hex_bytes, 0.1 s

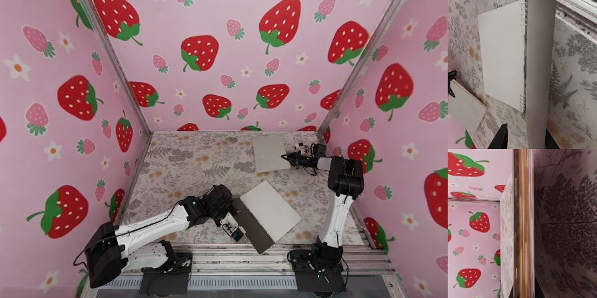R 338 836 621, -86 27 44, 29 96 -1, 9. L 42 749 268, 61 77 20, -64 62 -45, 30. Camera 887, -1 77 63, 100 1 0

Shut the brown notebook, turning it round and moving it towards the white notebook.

800800800800800800FFF8037FC7FA806809800B05
